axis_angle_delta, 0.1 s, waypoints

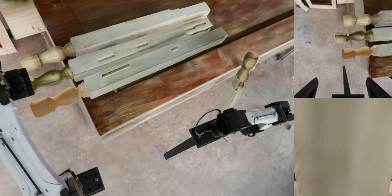R 99 -595 -333, 87 13 -48, -16 99 -3, 56. L 275 344 304, 44 -1 -90, 1 -100 1, 79. Camera -47 214 896, 28 -30 -91, -39 -90 18

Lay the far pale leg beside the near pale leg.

right position: -2.7 -1.2 7.7; rotation: -0.17 0.38 0.91 2.9; gripper: 1.6
left position: 0.0 0.1 0.0; rotation: 0.01 -0.34 -0.94 0.7; gripper: 7.8
